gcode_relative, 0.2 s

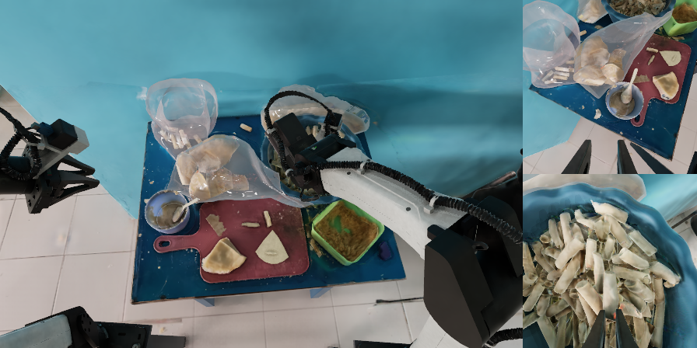R 385 -132 105, 53 -28 -80, -36 -93 9, 10. L 260 296 237, 37 -59 -72, -85 -53 0, 23. Camera 29 -20 735, 46 3 -89, 6 -100 0

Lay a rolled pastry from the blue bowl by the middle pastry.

T1 G91 G1 X-4.0 Y2.6 Z8.4 A0.0 B0.0 C0.0 S8.0
T2 G91 G1 X0.0 Y0.0 Z0.0 A0.0 B0.0 C0.0 S24.0
